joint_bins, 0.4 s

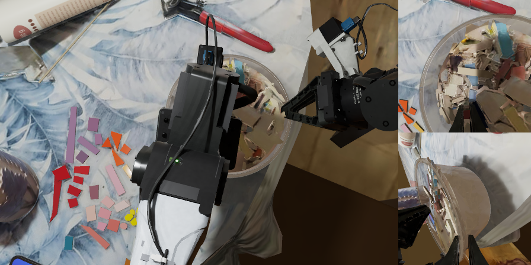R joints 74 66 23 -3 23 111, 146 -137 75, 56 52 -65, -47 -45 -76, 13. L joints -63 119 96 -43 -3 -5, 230 -39 83, 22 -34 -91, -84 -54 0, 9. Camera 136 70 807, 12 -13 -98, -76 -66 0

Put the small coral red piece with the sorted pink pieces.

128 128 128 128 128 128 25 128 128 128 128 128 128 12
